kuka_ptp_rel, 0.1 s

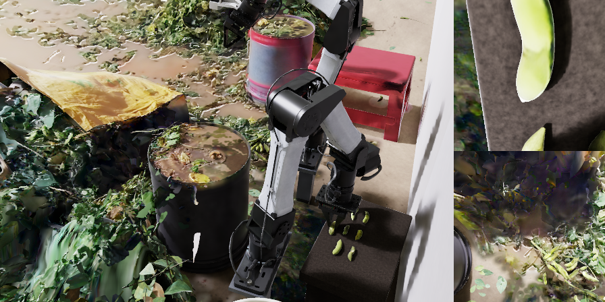R joints -12 76 96 -83 -5 -11, 273 -274 504, 47 0 -88, 0 -100 0, 94. L joints -122 97 43 -37 0 -26, -127 26 175, 1 2 -100, -99 11 -1, 15. Camera -196 923 1048, 30 -74 -60, -93 -38 0

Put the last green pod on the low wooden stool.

R: GRIP(94.6)
L: PTP_REL {A1 1.46, A2 -3.69, A3 2.39, A4 -5.94, A5 -0.03, A6 1.66}
L: GRIP(15.5)
